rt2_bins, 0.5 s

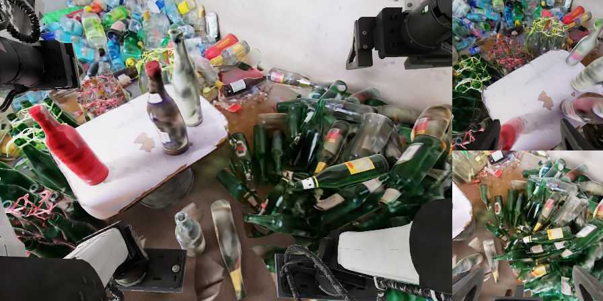R 276 -239 590, 49 1 -87, 3 -100 0, 94. L 265 310 568, 73 15 -67, 17 -98 -3, 63. Camera -83 -1 832, 58 3 -81, 4 -100 -1

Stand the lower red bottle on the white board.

0 128 128 128 128 128 128 0 83 132 119 128 120 175 79
